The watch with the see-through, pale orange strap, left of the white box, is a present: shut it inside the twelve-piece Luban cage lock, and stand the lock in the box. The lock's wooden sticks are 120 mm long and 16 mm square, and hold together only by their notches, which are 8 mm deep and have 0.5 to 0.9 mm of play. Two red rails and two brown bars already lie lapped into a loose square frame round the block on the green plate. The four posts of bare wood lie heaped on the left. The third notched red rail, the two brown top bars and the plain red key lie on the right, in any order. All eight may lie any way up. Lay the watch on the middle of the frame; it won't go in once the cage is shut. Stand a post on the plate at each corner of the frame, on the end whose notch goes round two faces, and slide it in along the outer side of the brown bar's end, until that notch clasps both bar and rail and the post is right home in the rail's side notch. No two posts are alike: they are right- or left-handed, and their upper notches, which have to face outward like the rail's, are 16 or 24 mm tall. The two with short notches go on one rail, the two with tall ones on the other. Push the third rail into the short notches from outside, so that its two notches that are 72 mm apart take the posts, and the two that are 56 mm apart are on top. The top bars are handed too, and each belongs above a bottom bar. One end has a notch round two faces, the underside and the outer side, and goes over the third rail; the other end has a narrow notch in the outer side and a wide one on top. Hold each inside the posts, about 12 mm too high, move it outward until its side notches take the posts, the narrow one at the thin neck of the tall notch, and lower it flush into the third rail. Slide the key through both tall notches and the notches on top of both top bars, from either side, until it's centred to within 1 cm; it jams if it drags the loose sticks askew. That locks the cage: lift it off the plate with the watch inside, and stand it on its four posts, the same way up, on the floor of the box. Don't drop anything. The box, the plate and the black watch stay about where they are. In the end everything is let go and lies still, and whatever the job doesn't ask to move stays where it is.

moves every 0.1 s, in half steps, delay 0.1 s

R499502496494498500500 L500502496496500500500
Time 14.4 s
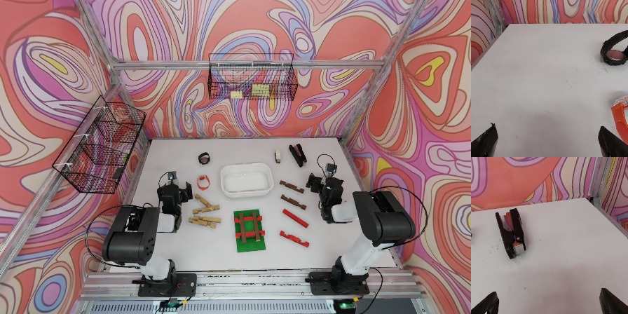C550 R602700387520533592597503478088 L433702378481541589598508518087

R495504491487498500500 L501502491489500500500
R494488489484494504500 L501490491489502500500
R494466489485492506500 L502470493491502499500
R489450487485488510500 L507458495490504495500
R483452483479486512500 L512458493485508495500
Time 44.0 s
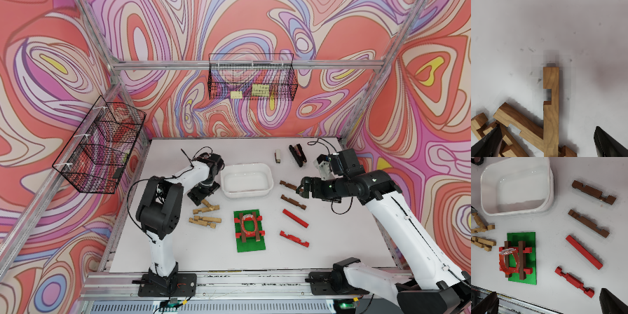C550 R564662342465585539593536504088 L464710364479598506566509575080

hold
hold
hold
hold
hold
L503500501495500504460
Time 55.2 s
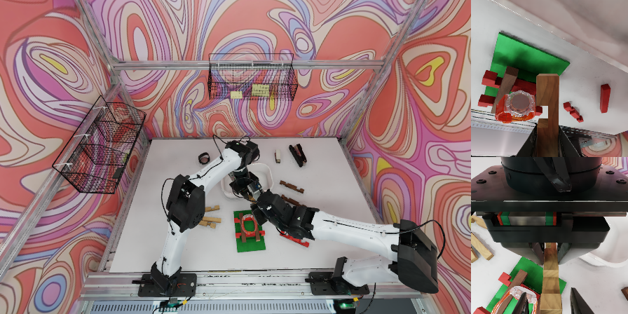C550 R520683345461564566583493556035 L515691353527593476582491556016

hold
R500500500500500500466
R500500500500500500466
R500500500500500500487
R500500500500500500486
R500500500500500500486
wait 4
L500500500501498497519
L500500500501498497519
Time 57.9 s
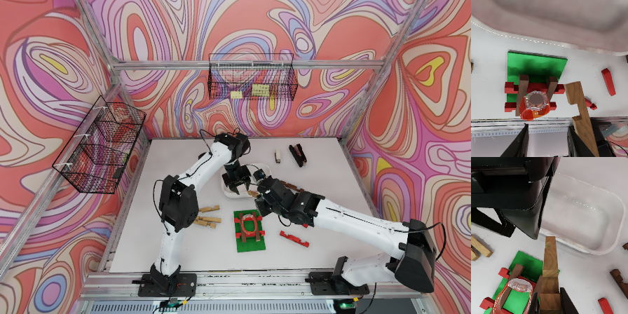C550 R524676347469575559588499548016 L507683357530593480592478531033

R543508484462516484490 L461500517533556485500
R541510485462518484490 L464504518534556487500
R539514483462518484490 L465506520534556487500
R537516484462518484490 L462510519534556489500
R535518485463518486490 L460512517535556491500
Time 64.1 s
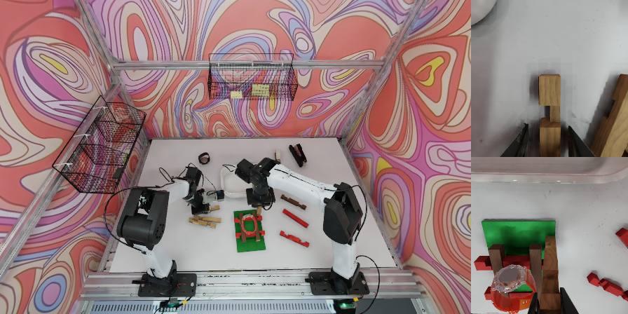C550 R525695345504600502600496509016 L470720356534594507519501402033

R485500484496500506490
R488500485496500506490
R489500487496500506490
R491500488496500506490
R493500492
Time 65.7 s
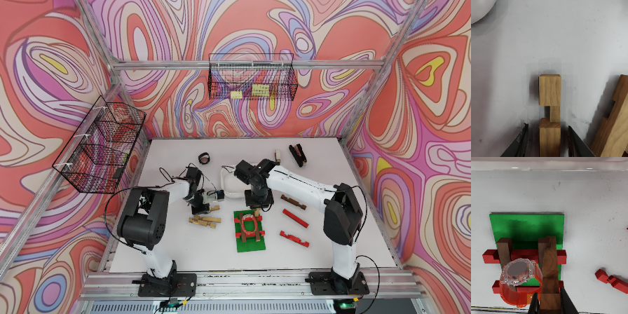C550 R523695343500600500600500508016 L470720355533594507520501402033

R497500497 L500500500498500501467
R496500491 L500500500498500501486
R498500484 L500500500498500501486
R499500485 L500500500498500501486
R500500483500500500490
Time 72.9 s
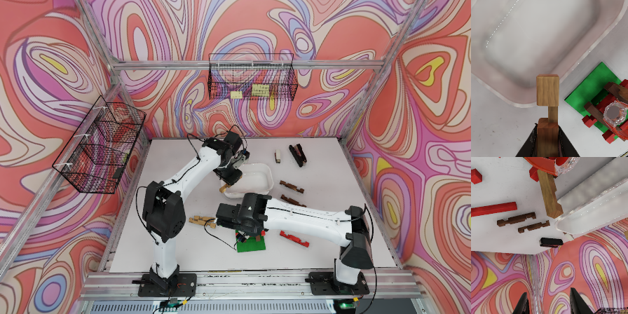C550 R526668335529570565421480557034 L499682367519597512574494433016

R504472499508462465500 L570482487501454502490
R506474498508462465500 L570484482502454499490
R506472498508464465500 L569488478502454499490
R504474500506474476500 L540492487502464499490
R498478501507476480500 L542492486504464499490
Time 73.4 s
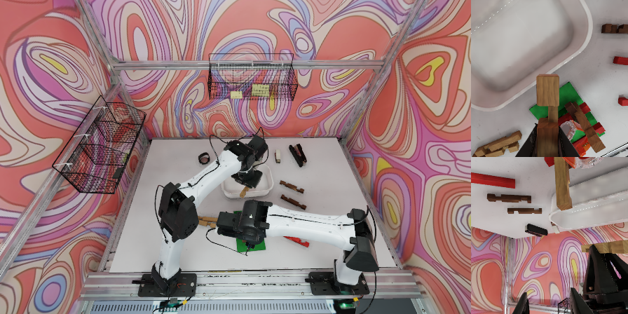C550 R526666334527563573408496538034 L517679362517597515587492451016

R496482500508476482500 L545492483504464499490
R497484499508480486500 L537490490504470499490
R503494497507484489500 L541492485504474499490
R508504499505488492500 L531494486504476499490
R512510498505490492500 L530494489504478499490
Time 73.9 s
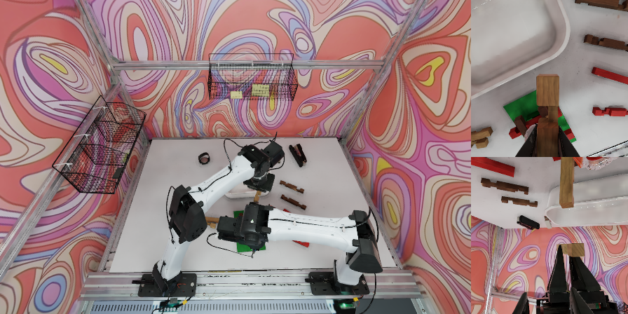C550 R525666333525559577404504528034 L526678357516597518593491465016

R507508497504490494500 L528494489506482498490
R504500499506492498500 L518494496504486499490
R505498502506494498500 L512494498504488500490
R508496505506496498500 L510494503504490500490
R512498508 L511494500506492500490
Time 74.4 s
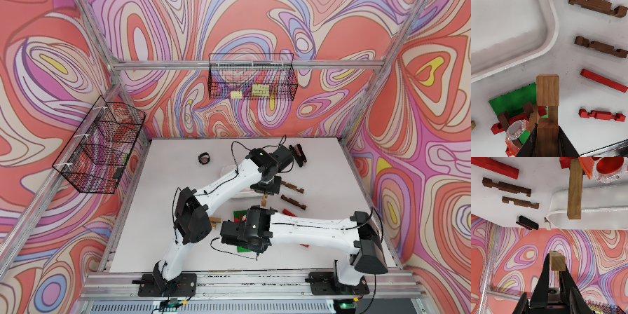C550 R526669333524558578403508524034 L532678354516597520596490473016

R514498510504500499500 L512496498504494500490
R515498511 L512496498504494500490
R515498511 L513494500504496500490
R515496511 L507496502504496500490
R512492510 L501496504504496500490
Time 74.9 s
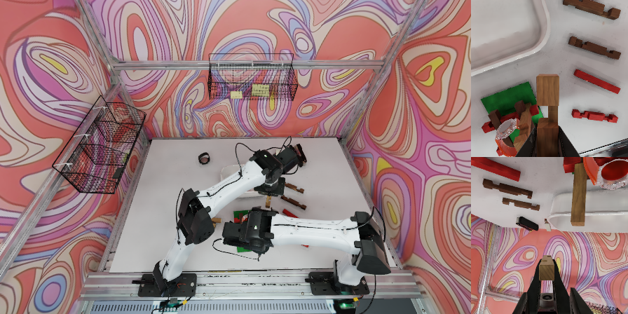C550 R528671333524558578403509524034 L535677352517596521596489475016

R507490508 L498498507504496500490
R509490507 L496498508
R509490507 L496498508
R509490507 L496498508
R507490506 L498498507
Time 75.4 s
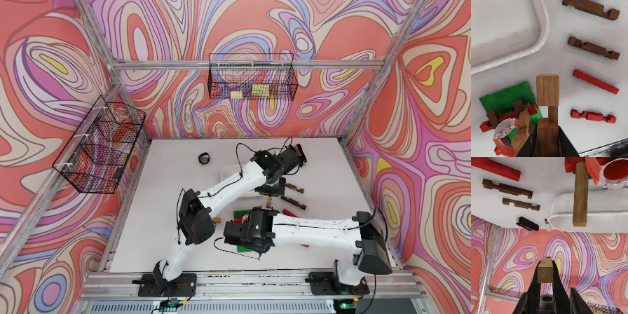C550 R528671333524558578403508524034 L535677352516596521596489476016

R505492502 L500498504
R503498501
hold
hold
hold
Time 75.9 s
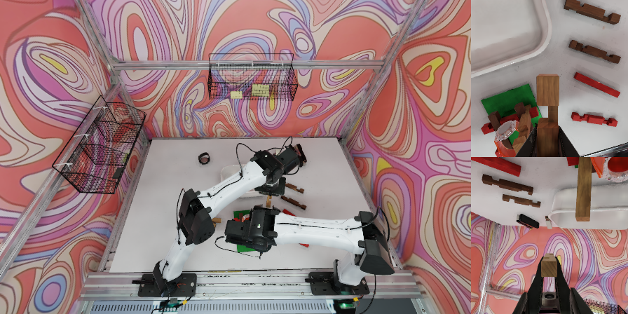C550 R529670334524557579403508524034 L535677353516596523597490476016

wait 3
R500502506
R502504510
R503508514
R501508515
R499508515
R498508518
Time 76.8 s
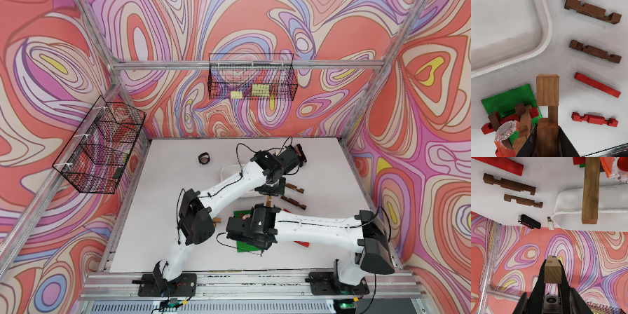C550 R530672336525557578403510524034 L535677353516596523597490476016

R498510518
R497510516
R493506511
R495504510
R498506511
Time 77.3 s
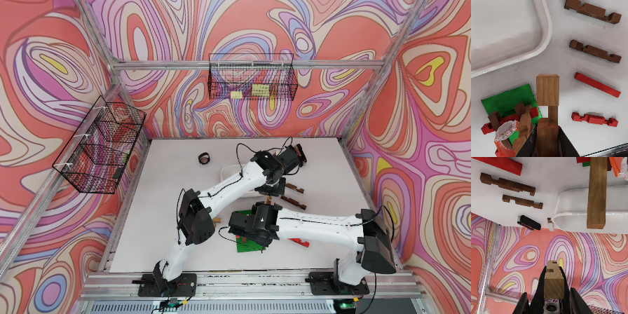C550 R531674339525557578403510524034 L535677353516596523597490476016

R500506511
R497504510
R496502508
R496502506
R495500504
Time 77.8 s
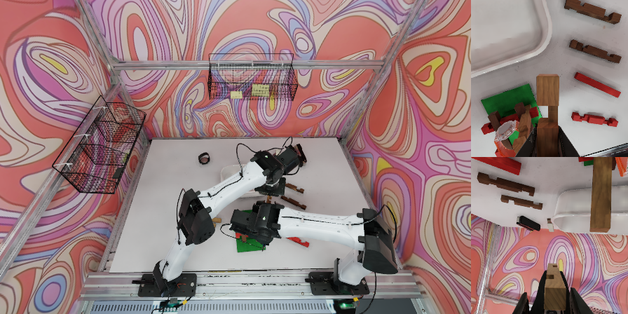C550 R532675340525557578403510524034 L535677353516596523597490476016

R494498502
R494498502
R496498501
R496498501
hold
hold
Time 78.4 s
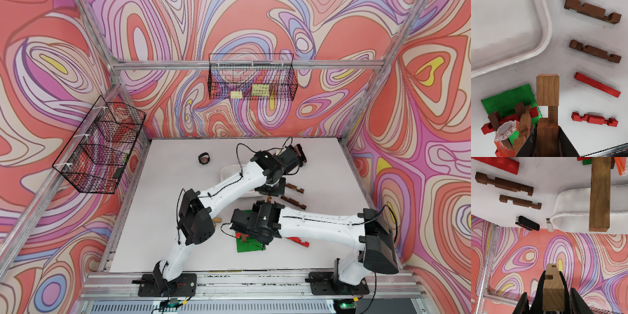C550 R532675341524557579403509524034 L535677353516596523597490476016

hold
hold
hold
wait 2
R500502500499500498466
R500502500499500498466
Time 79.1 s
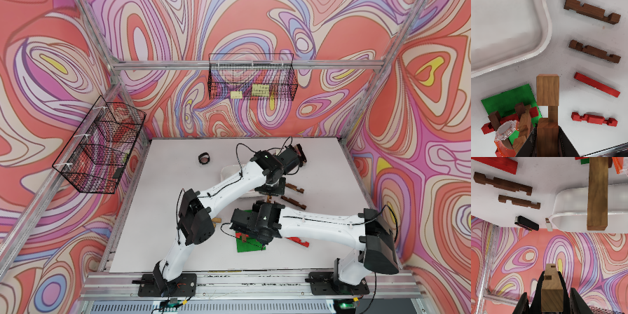C550 R532675341524557579403508523025 L535677353516596523597489476016

R500502500499500498486
R500500500499500498486
R500500500499500498486
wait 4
L498500501501502502519
L498500501501500502519
L498500501501500502516
hold
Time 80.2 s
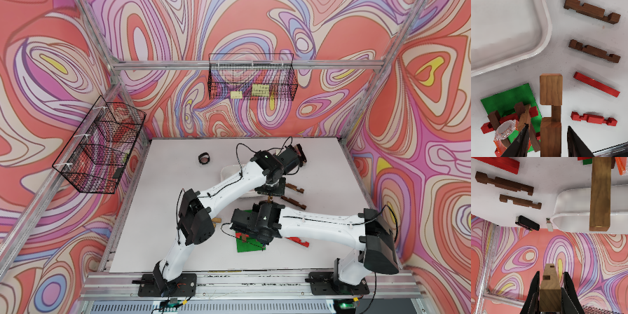C550 R532675341525557579403510523015 L535677353516596523597490476033

R496500501
R496500501
R496502501 L492490496499500503500
R496502501 L482482487498500505500
R496502501 L486464490497494499500
L489450493498488494500
R496506484493508509490 L485456499494476489500
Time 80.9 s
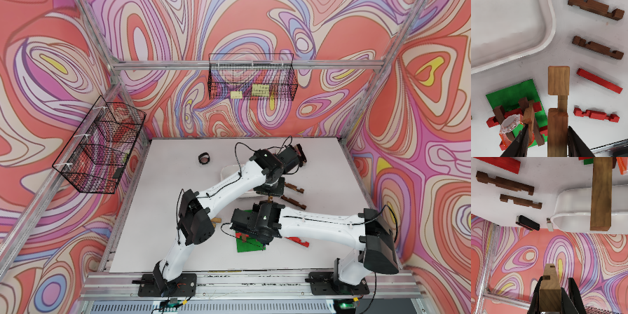C550 R532675341525557579403510523015 L533674352514596522597491477033

R496510467485516516490 L475474501489466487500
R490506450478524526490 L464500496481458490500
R488504438473528530490 L460508496479452489500
R485498431469528531490 L458512497478448487500
R488498428465530532490 L459516494477448485500
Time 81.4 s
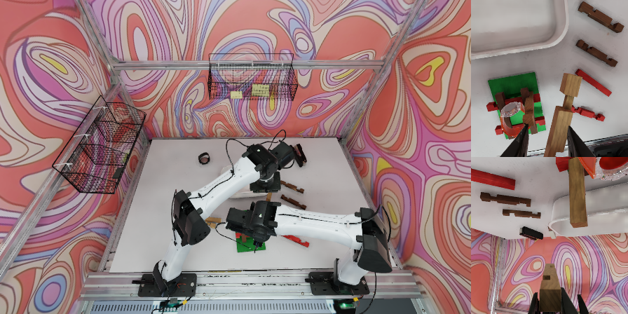C550 R529673337524565572406498533015 L528670351515597520599485496033

R492498428463532531490 L462520495477446483500
R493498426463532531490 L464522496478446482500
R491498424463532531490 L464526496478446482500
R491498424463530531490 L464530494478446482500
R488496428463530531490 L463534493480446482500
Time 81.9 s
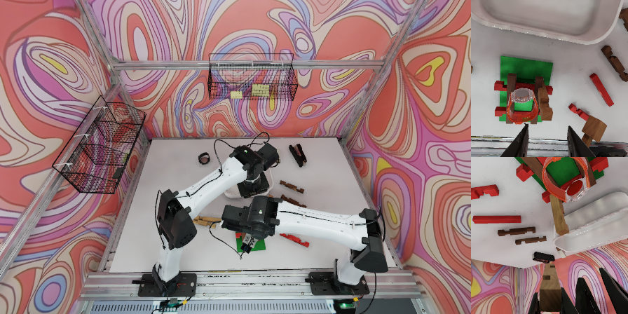C550 R524669328518581556415484550015 L518675349515598512594482529033

R486494428463530533490 L463538493481446484500
R484492429461532534490 L462540491481446484500
R483490432461532534490 L462544491481446484500
R482488434462532536490 L462550489479448484500
R481486437463532537490 L461552487479448484500
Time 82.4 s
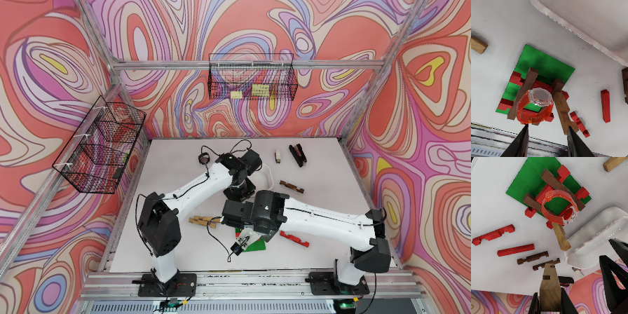C550 R521667319508592538430478568015 L507683346517598507579482558033

R481486439462532540490 L461556487479448484500
R477480440463532544490 L460558485479446484500
R472472442464532548490 L461560482482448486500
R470472443464532548490 L461562482482448486500
R477482455470524535490 L479544489487462488500
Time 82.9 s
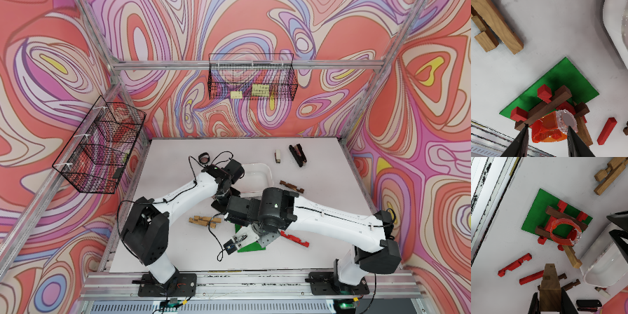C550 R517664311494597522448478582015 L495695341520598501557487581033

R476486458470524535490 L479546489487462488500
R473488461469526537490 L475552486485462489500
R478490465473520531490 L477544485486468490500
R472484466473522536490 L477546483486470492500
R468482465470524539490 L478548482486472492500
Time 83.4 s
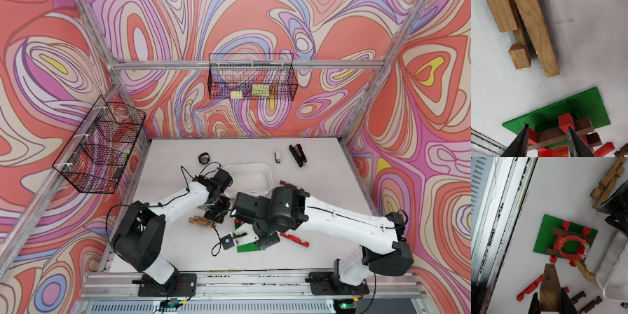C550 R514663307481597512464482591015 L488704337523597498539492592033

R463486465466526545490 L474554476485474495500
R458482467465528549490 L478550476483478496500
R451484471466526551490 L493532488490484495500
R444484476468524552490 L500516494492490495500
R438508489475516546490 L503510497494492496500
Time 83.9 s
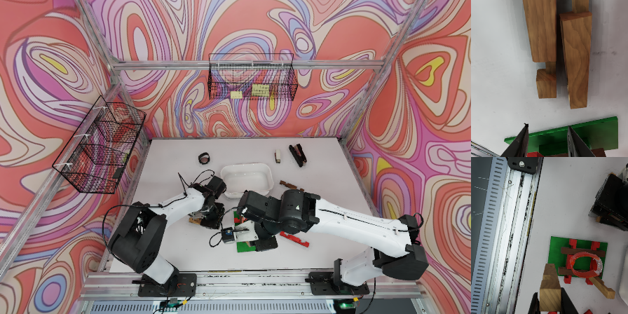C550 R510664304463593503482490598015 L484712334524597496529497596033

R432530502480510537490 L500510494492494496500
R441524503484504532490 L499510492492494496500
R447530512488502526490 L498510490492494496500
R451544518491498521490 L498510490493494498500
R457558523492498514490 L500506494494496500500
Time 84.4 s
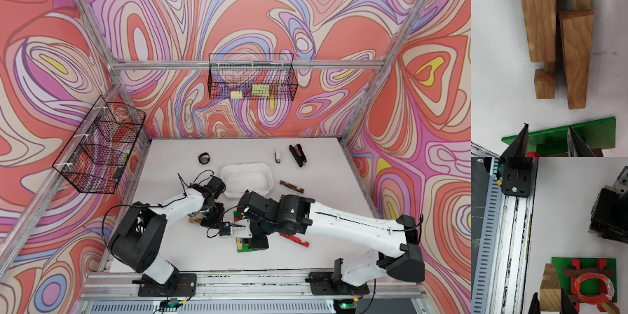C550 R504672306451587500491495600015 L484712334525597496527497596033

R466568523493496509490 L501504497
R471558519493494511490
R475544514496494512490
R479536508497492514490
R481530501497492514490
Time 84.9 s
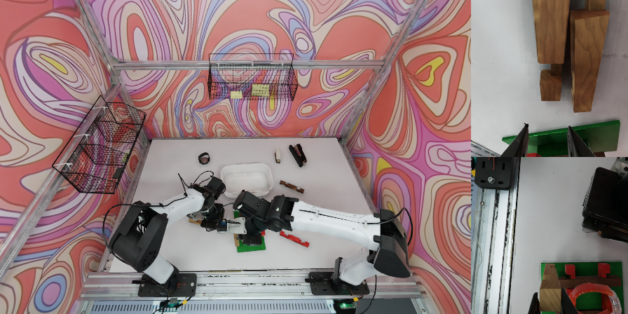C550 R502685313453588500494497600015 L484713333526596494525499597033

R485526499494494513490
R484524497493494511490
R485514495493494511490
R486514490493494509490
R489514489495494508490
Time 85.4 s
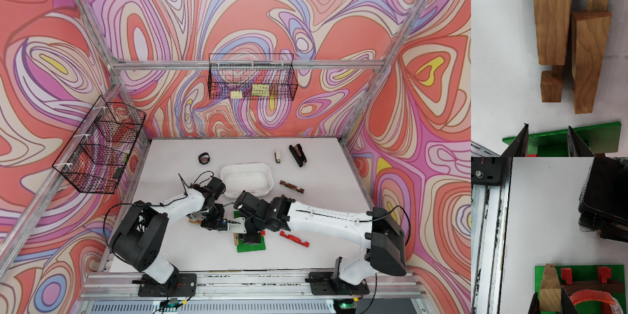C550 R502691315452588500494497600015 L484713333525597494525499597033

R493518488494494507490
R495520487491494505490
R496518489492494507490
R493512488492494507490
R492506486493494509490
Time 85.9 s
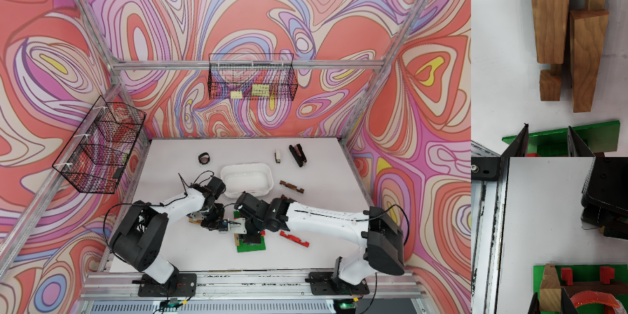C550 R502694316453588499494497600016 L484713333526596494525499597033

R488500485495494508490
R488500485495494508490
R490502485495494508490
R490500485495494508490
R492500486494496507490
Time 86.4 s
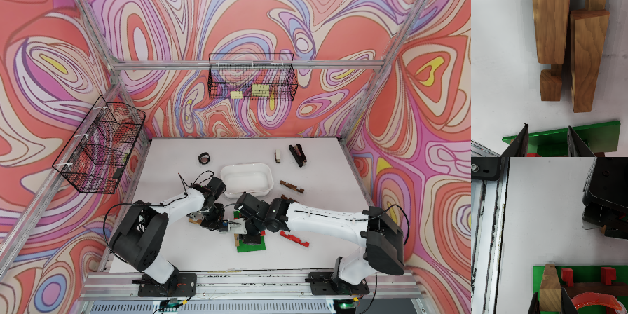C550 R502694315452588498493498600016 L484713333525597494525499597033

R492496490496496506490
R493496494
R497498497
hold
hold
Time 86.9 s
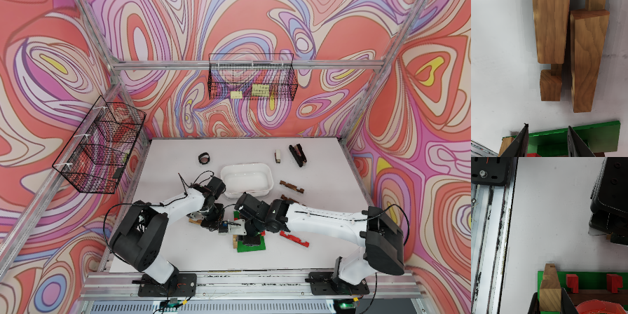C550 R501694314449586495491500600016 L484713333525597494525499597033

hold
hold
R509500507 L506504500501502497472
R518502513502498499490 L513508500503502497472
R522504518 L513516500503502497488
R523502521 L509522501
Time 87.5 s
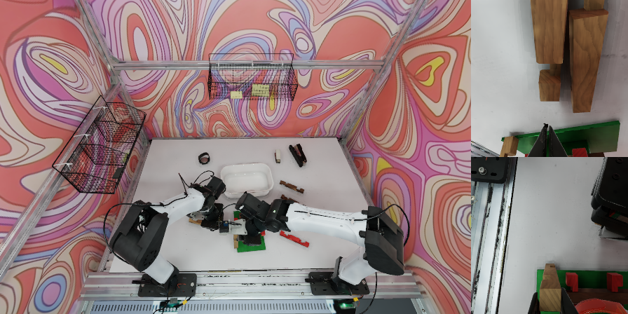C550 R502695315450586495491500600016 L485713334526596494525499597002

R523500521 L505530496
R524500519 L502534493
R523500515 L499534492498500501500
R524502512 L498532490498502501500
R524502512 L490522495
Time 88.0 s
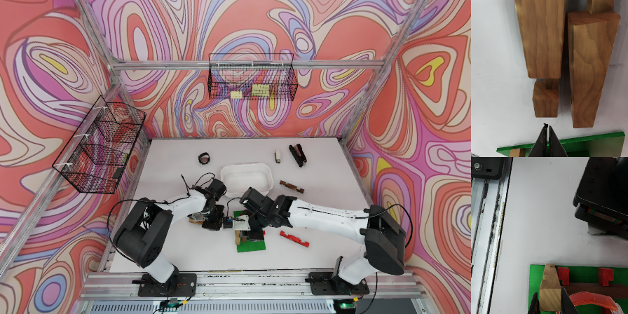C550 R504695318448585494490500599016 L485717334526596494526499597002

R526502514500502496490 L478516500
R522502509500504494490 L471510502
R519502506500502494490 L467510502
R515500501500502494490 L468510499
R515500501500502494490 L469508497
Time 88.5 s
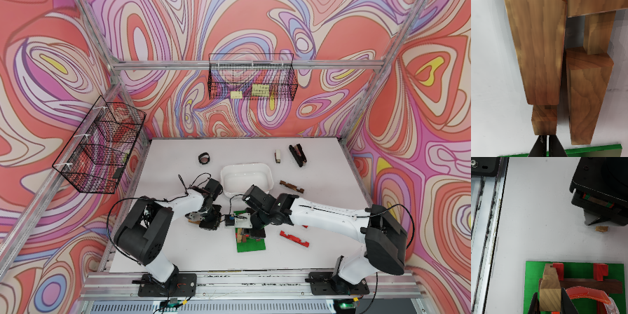C550 R505695320448585495490500599016 L481719335526597494525499597002

R515502501500502494490 L468506495
R515502501500502494490 L467506493
R515502501500502494490 L469506492
R513500500 L470506490
R509500501 L474506488
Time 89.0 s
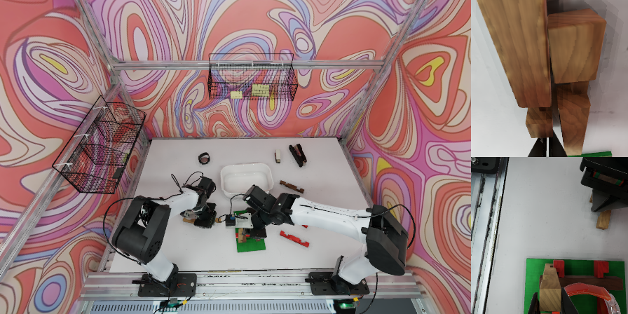C550 R507695320449586495490500599016 L476719338526597495525498597002

R504500500 L476504488
L479504489498502501500
L479504489
L482504487
L486504486
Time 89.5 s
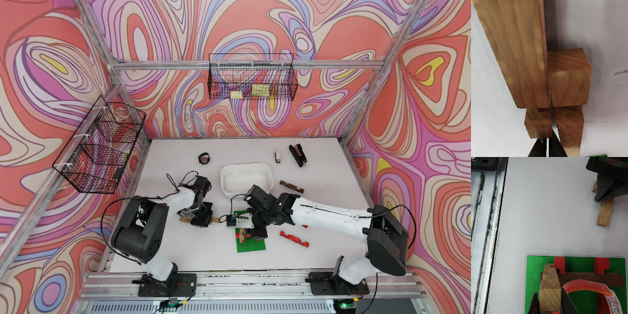C550 R507695320450586495490500600016 L473719338526596495525498597002

L490504485
L492504486
L491504486
L494502489
L496498495
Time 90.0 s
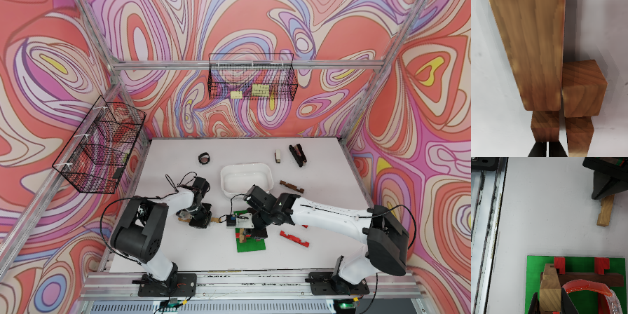C550 R507695320450586495490500600016 L471720337526596494525500597002

hold
hold
hold
hold
hold
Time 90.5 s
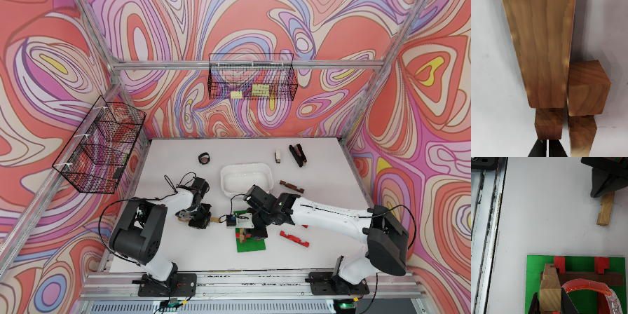C550 R507695320450586495490500600016 L471720337526596494526499597002

R501500502 L502490495498498501500
R504500505 L506480487495498504500
R502500510 L501468487496496508500
R502500516 L499460492498496511500
R500500522 L489454498503496520500
R497502527503500501490 L478454498505494530500
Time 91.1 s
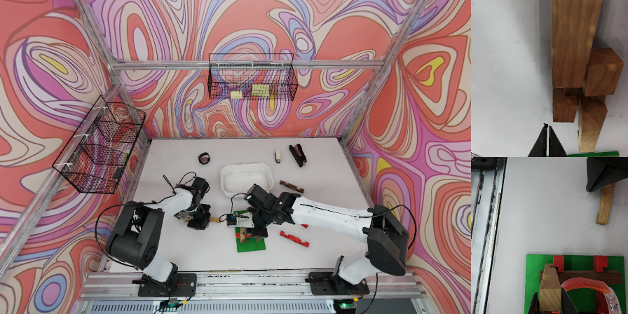C550 R508695320450586494491501600016 L470716334523597492526502597002

R496504523 L463454497508494540500
R497504520 L453456501511494545500
R496504517 L445462512516494548500
R496504517 L440470523519496551500
R496504517 L440486533519496551500
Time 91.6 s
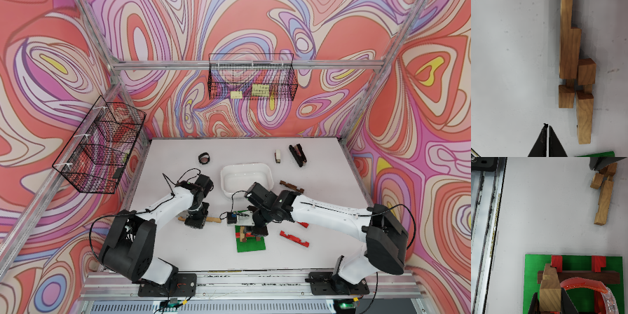C550 R508694321449586494490502600016 L464709334501600499525501597002

R497504516 L443496541520496548500
R497504514 L458498537515496535500
R497502510 L466506534513498529500
R498502505 L473510536511498524500
L475514535510498520500
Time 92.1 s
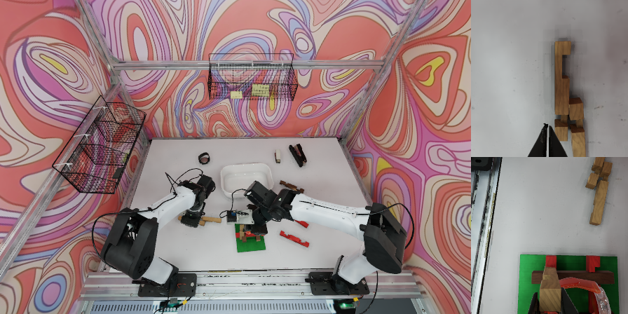C550 R508695323449586495490500600016 L455708337479598506525500597002

L478516532509498518500
L485512527509498514500
L485512523507498512500
L485516516504498511500
L483520511502498510500
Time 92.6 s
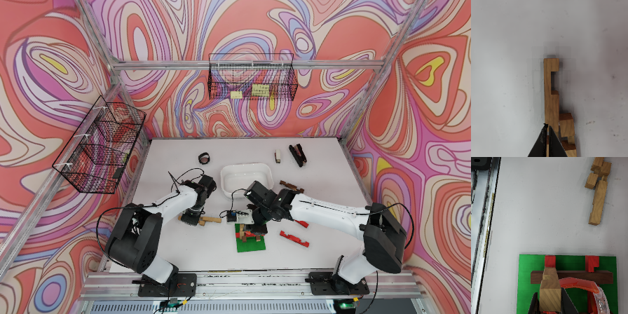C550 R508695323449586495490500600016 L453710341472596509525498597002

L482522509502498510500
L486518509501498508500
L491514510501500508500
L493510511502500506500
L495506508502500506500
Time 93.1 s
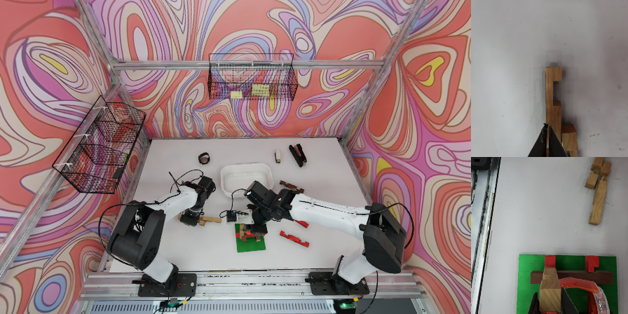C550 R508695323449586495490500600016 L451712341470595508524499597002

L495506508502500506500
L494506507502500506500
L496506506
L498504505
hold
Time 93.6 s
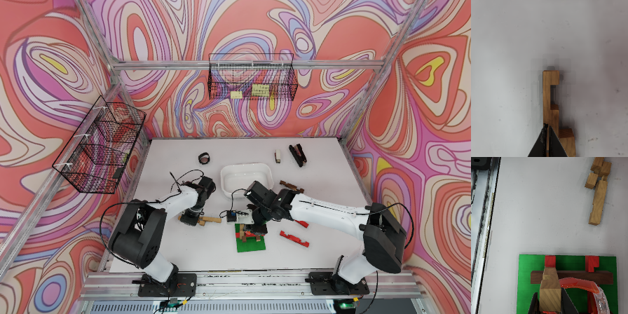C550 R508695323449586495490500600016 L451713341468594509524499597002

hold
hold
hold
hold
L503502501500500500524
L504506500502500499524
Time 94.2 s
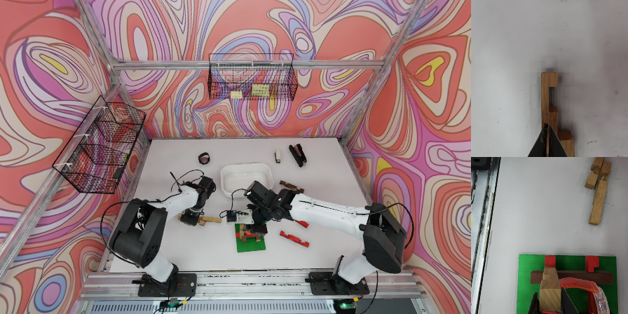C550 R508695323449586495490500600016 L450713342467594509524499597007

L501512502502500499512
L497518503
L493522503
L495522504
L495516504
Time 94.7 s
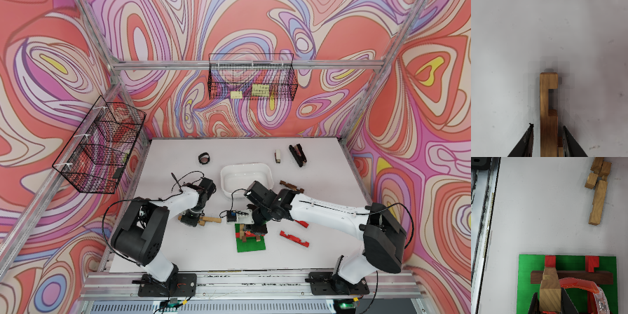C550 R508695323449586495490500600016 L450716342467594509523499597025

L493514503
L492516501
L491516499
L491516499498502501500
L492512501
